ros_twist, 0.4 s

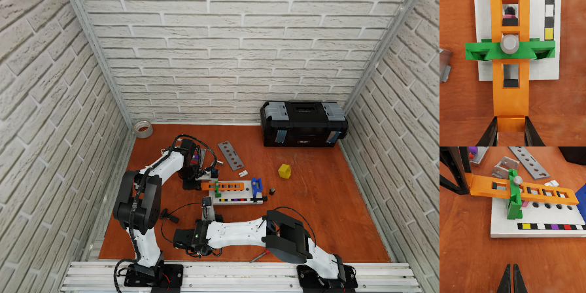R 208 97 59, 81 -15 -56, -3 -98 22, 3. L 328 164 64, 1 -33 -94, -100 -1 -1, 26. Camera -118 80 895, 62 0 -78, 0 -100 1

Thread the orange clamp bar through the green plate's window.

right_twist: {linear: {x: 0.000, y: 0.000, z: 0.000}, angular: {x: 0.00, y: 0.00, z: 0.00}}
right_gripper: {position: 0.002}
left_twist: {linear: {x: 0.000, y: -0.026, z: 0.000}, angular: {x: 0.00, y: 0.00, z: 0.00}}
left_gripper: {position: 0.024}
